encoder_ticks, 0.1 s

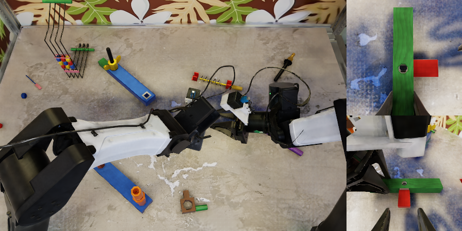R joints 7 110 40 27 -59 -40, 343 -111 48, 25 89 -38, 96 -27 -1, 37. L joints -53 118 74 -21 -18 -34, 320 -34 22, 48 -14 -87, -27 -96 1, 24. Camera -6 -5 720, 48 1 -88, 1 -100 -1
2127,3305,2501,2351,1377,1588,37,1441,3390,2895,1806,1846,1666,24

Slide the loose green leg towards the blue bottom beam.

2141,3333,2506,2388,1390,1608,36,1443,3396,2898,1802,1852,1660,0
